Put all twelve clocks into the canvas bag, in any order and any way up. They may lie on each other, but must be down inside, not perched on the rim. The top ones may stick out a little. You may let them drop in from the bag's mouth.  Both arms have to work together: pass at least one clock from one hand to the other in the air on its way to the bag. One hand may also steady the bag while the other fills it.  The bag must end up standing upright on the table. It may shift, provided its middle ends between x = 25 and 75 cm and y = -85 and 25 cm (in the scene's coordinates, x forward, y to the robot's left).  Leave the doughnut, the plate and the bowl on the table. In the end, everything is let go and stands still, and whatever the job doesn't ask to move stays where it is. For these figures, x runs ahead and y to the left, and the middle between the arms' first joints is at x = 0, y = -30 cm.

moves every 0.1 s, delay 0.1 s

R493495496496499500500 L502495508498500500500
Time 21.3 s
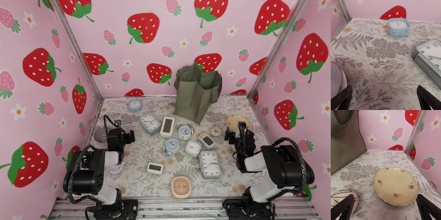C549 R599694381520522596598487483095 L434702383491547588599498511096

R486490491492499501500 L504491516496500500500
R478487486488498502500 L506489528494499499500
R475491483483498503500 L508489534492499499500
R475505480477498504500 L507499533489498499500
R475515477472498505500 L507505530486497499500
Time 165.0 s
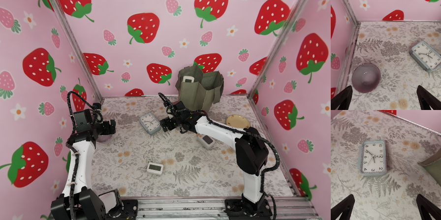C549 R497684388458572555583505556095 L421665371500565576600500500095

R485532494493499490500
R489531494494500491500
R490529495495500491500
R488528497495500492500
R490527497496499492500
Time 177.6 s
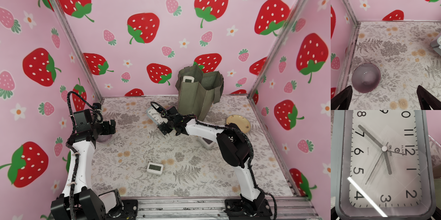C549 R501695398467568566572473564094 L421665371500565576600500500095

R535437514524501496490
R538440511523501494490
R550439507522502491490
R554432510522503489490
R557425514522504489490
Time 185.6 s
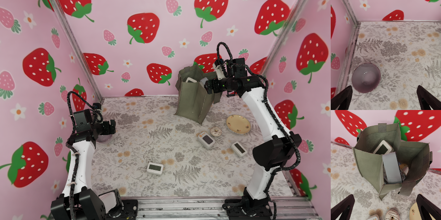C549 R559637412476563574595500531095 L421665371500565576600500500095

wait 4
R500502501
R500503501
R500503501
R500504501
R500506499
R501510497499499499500
R502516493498498499500
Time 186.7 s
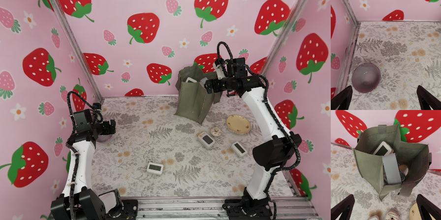C549 R559637413476562574595500531095 L421665371500565576600500500095

R503520487497497499500
R504517481499495499500
R503512477501494499500
R502512474503493500500
R502516472503492500500
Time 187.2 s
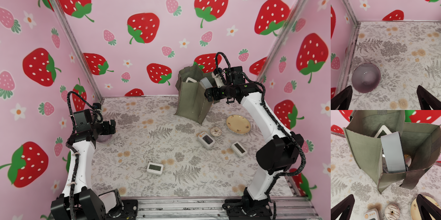C549 R561650408475568569594500534095 L421665371500565576600500500095

R502523469502491500500
R502527467502491499500
R502530465502491500500
R501533462503490500500
R502534461503490500500
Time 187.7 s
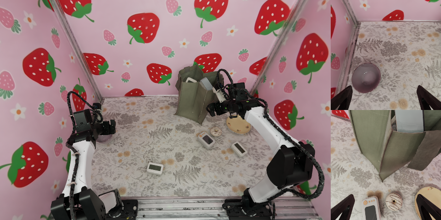C549 R564667394471571564591500541095 L421665371500565576600500500095

R501535459503490500500
R501535459503490501500
R500536458503490501500
R500536458503491501500
R499534459503491501500
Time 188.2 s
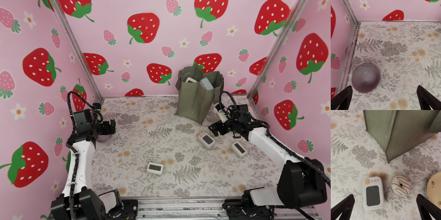C549 R566685377466573559587501549095 L421665371500565576600500500095

R499532462503492501500
R499528465503492501500
R498525469503493501500
R497521473503493501500
R497515478503494502500
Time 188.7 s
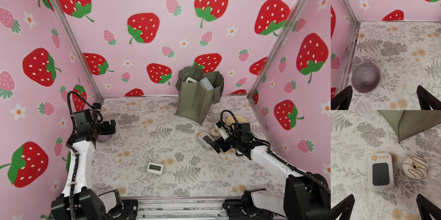C549 R567698363462573557584501554095 L421665371500565576600500500095

R497509485502495502500
R497503491502496501500
R496501493501497501500
R497502493
R497502492
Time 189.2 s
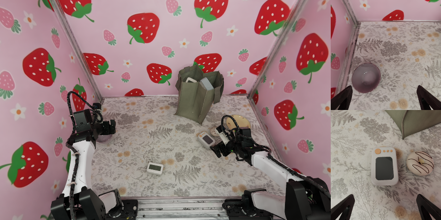C549 R567700361461572558583500556095 L421665371500565576600500500095

R497503491
R497503491
R497503492
R498502495
R499502497
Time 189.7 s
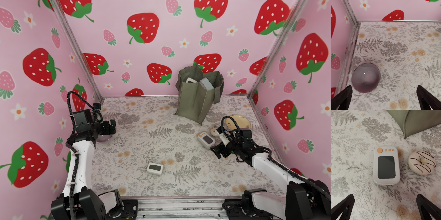C549 R567700360460571558582500557095 L421665371500565576600500500095

R499502498
R500502498
R500502498
R501501499
R500501499
R497507506
R492512513
R490517522500499500495
R488515529502499500495
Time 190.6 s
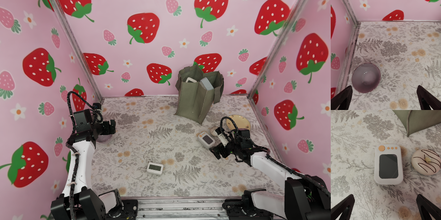C549 R565705360458574553581503559094 L421665371500565576600500500095

R488510533505501500500
R487505535507501501500
R488502536508502501500
R490504535507504501500
R489505533507504501500
